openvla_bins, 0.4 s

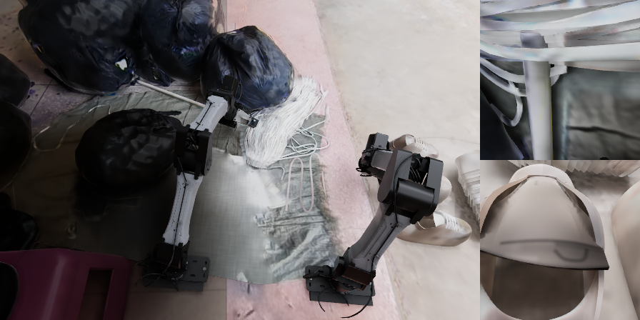R 576 78 893, 84 38 39, -7 79 -61, 94. L -21 -170 1059, 19 14 97, -40 91 -5, 43. Camera 844, 1 -53 -85

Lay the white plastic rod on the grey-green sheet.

119 109 98 129 106 139 255 131 130 143 129 128 127 113
